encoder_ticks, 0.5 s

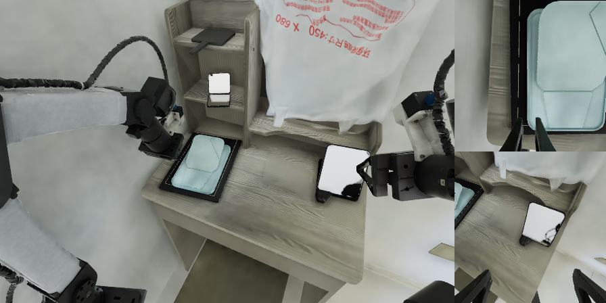R joints 28 39 53 -58 13 12, 203 -245 233, 73 13 -68, 18 -98 0, 86. L joints -17 94 65 -40 -1 -4, 353 204 84, 34 -8 -94, -22 -98 0, 15. Camera -81 -2 553, 70 8 -71, 8 -100 -4
2369,2491,2652,1388,2197,2186,86,1853,3121,2791,1588,2035,2000,15

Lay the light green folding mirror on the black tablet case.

2369,2491,2652,1388,2197,2186,86,1818,2960,2777,1487,2009,1970,16
